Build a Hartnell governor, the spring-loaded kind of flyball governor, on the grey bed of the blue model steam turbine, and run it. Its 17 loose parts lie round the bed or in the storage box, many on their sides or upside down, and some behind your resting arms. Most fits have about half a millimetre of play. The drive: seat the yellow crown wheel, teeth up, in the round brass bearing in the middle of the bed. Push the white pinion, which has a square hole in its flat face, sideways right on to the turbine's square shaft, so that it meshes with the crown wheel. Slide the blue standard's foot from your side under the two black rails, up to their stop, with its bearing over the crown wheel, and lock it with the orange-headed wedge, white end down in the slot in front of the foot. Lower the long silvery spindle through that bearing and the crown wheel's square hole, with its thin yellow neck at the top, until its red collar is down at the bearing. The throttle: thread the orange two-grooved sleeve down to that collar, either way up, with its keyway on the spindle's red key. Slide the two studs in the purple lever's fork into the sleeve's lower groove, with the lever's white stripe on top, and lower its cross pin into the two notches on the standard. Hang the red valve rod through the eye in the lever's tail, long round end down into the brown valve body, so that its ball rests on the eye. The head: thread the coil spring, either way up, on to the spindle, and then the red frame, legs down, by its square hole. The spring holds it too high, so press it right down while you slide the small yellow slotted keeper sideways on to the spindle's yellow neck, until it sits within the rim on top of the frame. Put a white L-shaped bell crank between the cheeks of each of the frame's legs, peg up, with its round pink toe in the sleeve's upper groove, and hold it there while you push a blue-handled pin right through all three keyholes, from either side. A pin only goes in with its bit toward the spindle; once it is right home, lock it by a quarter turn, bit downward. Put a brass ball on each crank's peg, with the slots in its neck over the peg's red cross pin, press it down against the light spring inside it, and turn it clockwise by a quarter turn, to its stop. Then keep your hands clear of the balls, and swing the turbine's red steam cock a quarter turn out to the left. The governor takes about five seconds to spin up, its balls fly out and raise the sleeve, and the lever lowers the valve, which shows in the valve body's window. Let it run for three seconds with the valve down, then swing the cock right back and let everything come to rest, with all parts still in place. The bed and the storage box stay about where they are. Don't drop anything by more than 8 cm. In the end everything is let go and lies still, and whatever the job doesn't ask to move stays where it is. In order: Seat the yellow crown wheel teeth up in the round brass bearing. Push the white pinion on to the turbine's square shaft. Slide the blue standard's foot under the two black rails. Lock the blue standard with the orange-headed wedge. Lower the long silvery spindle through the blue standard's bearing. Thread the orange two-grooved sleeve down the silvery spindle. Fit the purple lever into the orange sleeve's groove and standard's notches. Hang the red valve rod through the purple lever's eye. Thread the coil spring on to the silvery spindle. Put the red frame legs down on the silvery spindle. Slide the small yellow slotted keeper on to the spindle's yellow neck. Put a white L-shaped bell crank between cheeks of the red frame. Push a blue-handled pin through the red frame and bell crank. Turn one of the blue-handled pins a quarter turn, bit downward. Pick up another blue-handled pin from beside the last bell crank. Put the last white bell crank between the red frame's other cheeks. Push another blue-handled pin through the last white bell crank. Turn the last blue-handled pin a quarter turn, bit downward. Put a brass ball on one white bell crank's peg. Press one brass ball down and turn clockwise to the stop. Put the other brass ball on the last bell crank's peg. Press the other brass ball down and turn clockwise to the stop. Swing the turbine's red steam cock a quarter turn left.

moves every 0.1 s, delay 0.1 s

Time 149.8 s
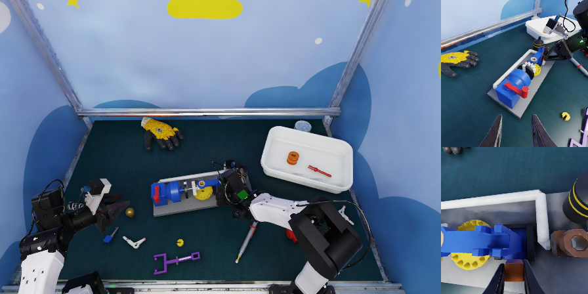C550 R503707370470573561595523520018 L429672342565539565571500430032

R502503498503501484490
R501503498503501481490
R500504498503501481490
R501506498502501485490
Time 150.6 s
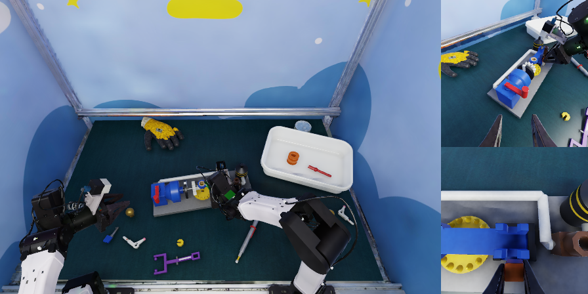C550 R501708369485576564598502520018 L429672342565539565571500430032

R504512495498500496490
R504515493497500496490
R504515493497500496490
R504518492497499495490
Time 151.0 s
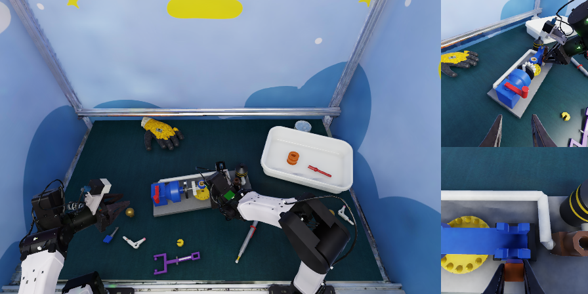C550 R501708369486575564598501520018 L429672342565539565571500430032

R505520490496499495490
R505520490496499495490
R500500500500500500490
hold
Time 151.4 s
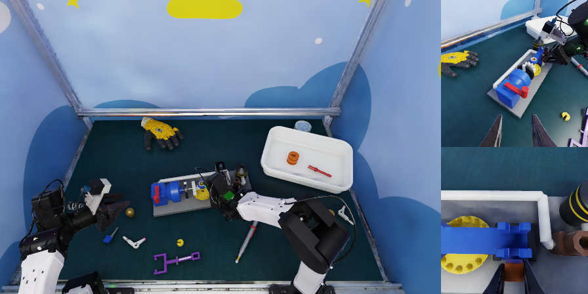C550 R501708369486575565598500520018 L429672342565539565571500430032

hold
hold
hold
hold
R500500500
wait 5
R500502498500501499490
R501504497499503498490
R501504497499504499490
R501504497499506499490
R502503498500504499490
R504504499500503499490
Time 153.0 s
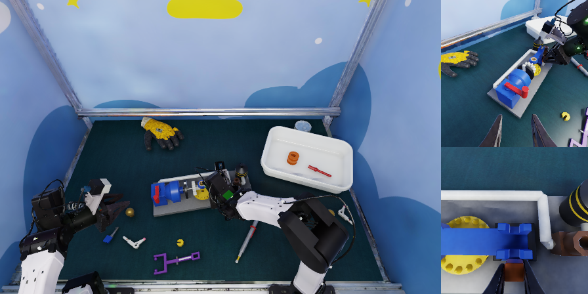C550 R501708369488576564598500520018 L429672342565539565571500430032

R503504498500501500490
R502504498500499500490
R502504497500497500490
R502504497500496500490
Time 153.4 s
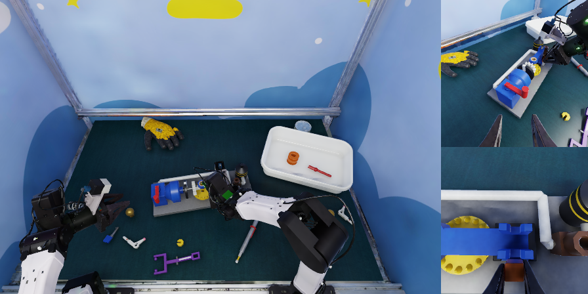C550 R501708369488576564598499520018 L429672342565539565571500430032

R501504497500495500490
R501504497500494500490
R501504497500496500490
R501504497500498500490
